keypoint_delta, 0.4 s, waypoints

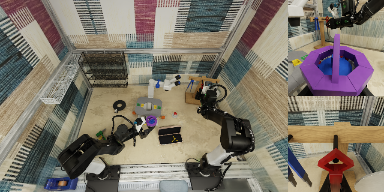R 420 673 609, 18 21 96, 98 0 -18, 14. L 32 695 341, 89 1 45, 45 0 -89, 56. Camera 884, -1 77 63, 100 1 0

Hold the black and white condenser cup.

R502503512513501496486501502 L500500500497499506503500494
